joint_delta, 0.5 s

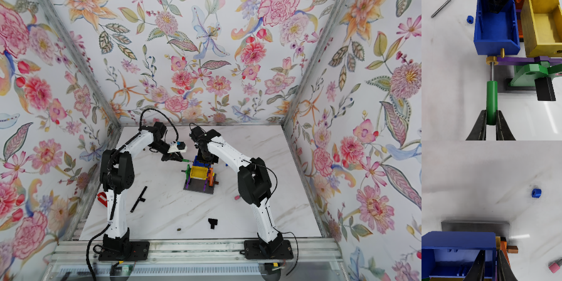R joints 37 122 111 -69 9 45, 378 -55 125, 22 -4 -98, -16 -99 0, 15. L joints -12 129 107 -65 43 86, 409 98 104, -11 -67 -73, -99 17 -1, 12. Camera -120 -61 901, 64 0 -77, -1 -100 0

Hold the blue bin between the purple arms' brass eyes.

R500500500500500500499 L488503501508500491488
